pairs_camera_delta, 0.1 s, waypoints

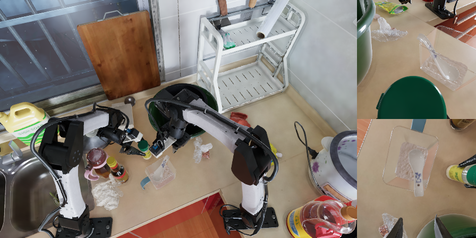R -29 107 797, -23 68 70, -75 -58 32, 36. L -141 128 883, 86 47 17, -33 78 -53, 40. Camera 875, -1 -55 -83

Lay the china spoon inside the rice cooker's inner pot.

R: position x=-2 y=+1 z=+2 rotation rx=-0.4 ry=-0.1 rz=+0.4 grip=+1 | L: position x=+0 y=-1 z=-2 rotation rx=-0.3 ry=+0.9 rz=-0.8 grip=-6
